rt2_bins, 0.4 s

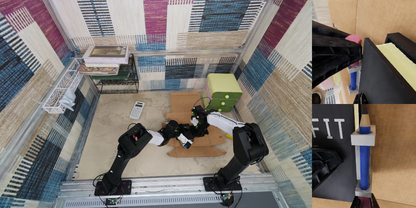R 271 -205 50, -4 13 -99, 8 -99 -13, 12. L 321 -166 45, 35 -85 -40, -14 38 -91, 0. Camera -109 46 883, 63 0 -78, -3 -100 -3

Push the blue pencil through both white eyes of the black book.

0 128 128 128 128 128 128 255 133 123 149 120 123 128 255
